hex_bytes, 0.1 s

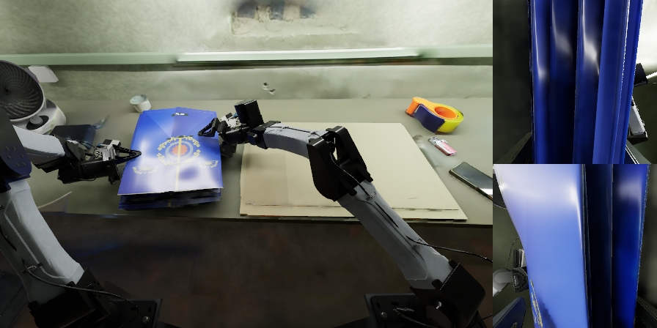R -158 504 552, -93 34 12, 35 94 5, 90. L -368 489 455, 85 27 46, 26 -96 8, 67. Camera 554, -3 75 66, 100 5 0

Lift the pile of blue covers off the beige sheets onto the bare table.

83E8207B17D67F47F60127FD8067F9800800800580
